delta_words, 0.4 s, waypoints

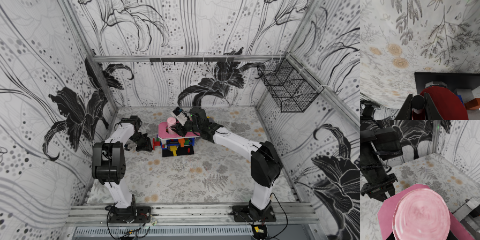R -41 658 513, -82 42 39, 45 6 89, 40. L -184 806 452, 40 92 -1, -7 4 100, 14. Camera 895, 0 77 64, 100 1 0

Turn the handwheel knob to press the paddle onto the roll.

R right 0 tipaway 0 close 40 L left 2 down 16 away 13 tipaway 1 close 14
